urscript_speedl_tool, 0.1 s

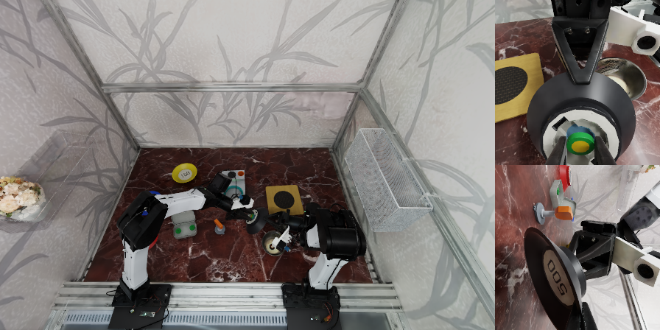R 71 802 367, -97 7 25, -7 -100 4, 3. L 1 819 386, 84 49 -24, -26 -2 -96, 23. Camera 905, -1 78 63, 100 1 0

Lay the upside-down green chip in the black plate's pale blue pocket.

speedl(in_tool([0.000, 0.000, 0.000, 0.00, 0.00, 0.00]), a=5) # right
rq_move(255) # right
speedl(in_tool([-0.001, -0.003, 0.016, 0.00, 0.00, 0.00]), a=5) # left
rq_move(220) # left
